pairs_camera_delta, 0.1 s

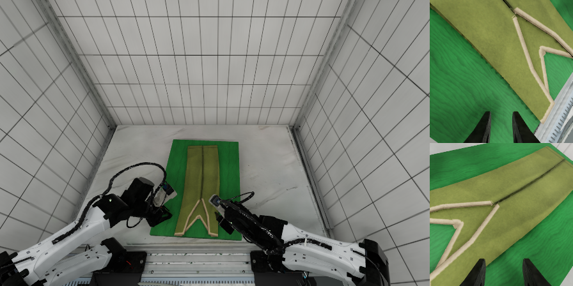R 23 261 745, -51 -6 86, 63 -71 33, 40. L -188 283 757, 55 41 73, 62 39 -68, 25. Camera 886, 0 -63 -78

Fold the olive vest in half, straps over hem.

R: position x=-8 y=+25 z=-18 rotation rx=-0.5 ry=-14.8 rz=-6.0 grip=-3 | L: position x=+16 y=+1 z=-28 rotation rx=+12.3 ry=+13.8 rz=+2.4 grip=+2
